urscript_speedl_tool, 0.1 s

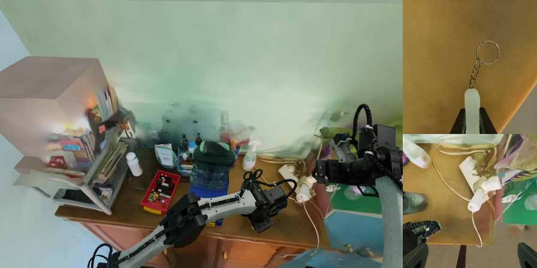R 414 530 336, 5 89 46, 100 -1 -8, 94. L 233 813 284, 24 97 -1, 39 -10 -92, 14. Camera 831, 0 71 70, 100 0 0

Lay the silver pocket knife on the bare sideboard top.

speedl(in_tool([0.000, 0.000, 0.000, 0.00, 0.00, 0.00]), a=5) # right
rq_move(0) # right
speedl(in_tool([-0.003, -0.001, 0.010, 0.14, 0.03, -0.07]), a=5) # left
rq_move(255) # left
